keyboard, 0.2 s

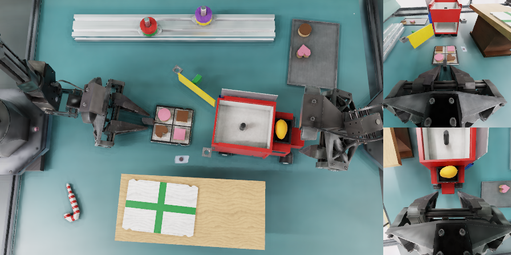R 210 722 147, -40 91 6, 15 0 99, 58. L -143 778 199, 90 41 -11, -13 0 -99, 26. Camera 796, -4 97 23, 100 4 0

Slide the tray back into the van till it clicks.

R> a3 f5 w1 L> x26
